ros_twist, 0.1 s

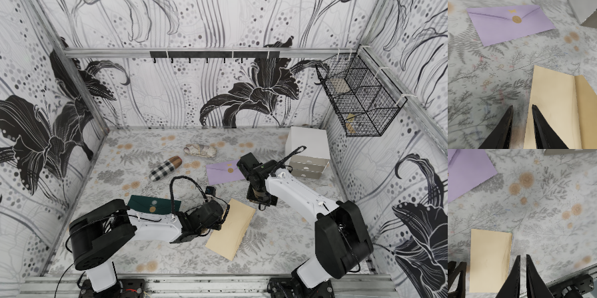R 268 -202 116, 22 -19 -96, -33 -94 11, 11. L 256 -27 31, 59 -36 -72, -29 -93 22, 28. Camera -126 -56 878, 64 0 -77, -1 -100 0

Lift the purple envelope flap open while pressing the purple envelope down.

right_twist: {linear: {x: 0.053, y: -0.007, z: -0.004}, angular: {x: 0.12, y: -0.05, z: 0.22}}
right_gripper: {position: 0.000}
left_twist: {linear: {x: 0.137, y: -0.048, z: 0.018}, angular: {x: 0.07, y: -0.07, z: -0.40}}
left_gripper: {position: 0.042}
